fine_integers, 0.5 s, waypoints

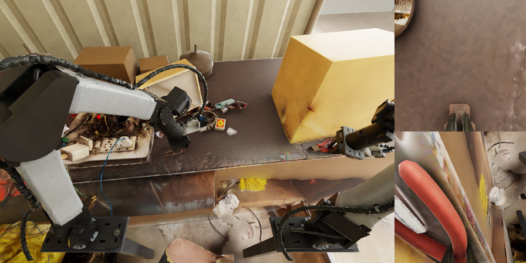R 265 -483 16, 27 12 -96, -93 27 -23, 13. L 286 51 18, 13 -31 -94, -92 -39 1, 8. Camera -79 4 557, 62 0 -78, 0 -100 0
26543,-48274,1643,-17330,22637,-993,1311,28603,5150,1776,24401,-16108,4103,798

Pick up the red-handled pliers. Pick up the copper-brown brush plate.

26373,-48214,6394,-17537,22562,-1128,0,28601,5149,1778,24387,-16108,4113,0
